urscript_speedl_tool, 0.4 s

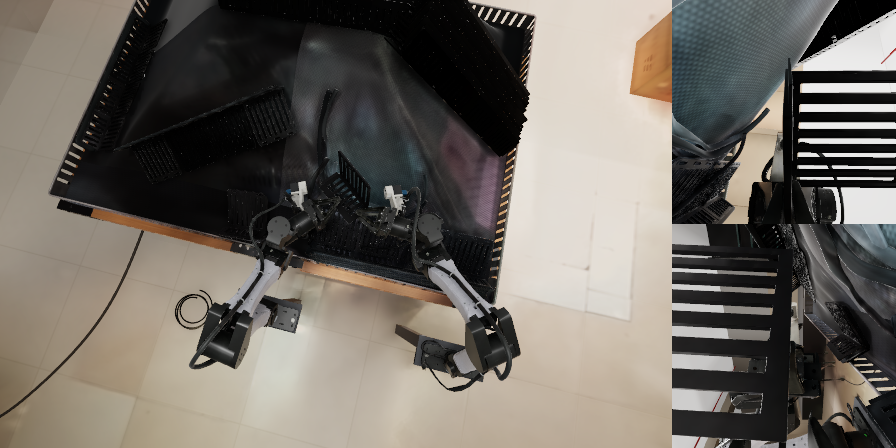R 68 870 213, -94 3 33, 1 100 -6, 34. L 0 879 253, 83 0 56, -6 -99 9, 4. Camera 1134, 0 98 21, 100 0 0

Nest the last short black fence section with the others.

speedl(in_tool([-0.004, -0.001, -0.113, -0.01, 0.01, -0.01]), a=5) # right
rq_move(149) # right
speedl(in_tool([0.003, -0.004, -0.009, -0.01, 0.01, 0.00]), a=5) # left
rq_move(255) # left
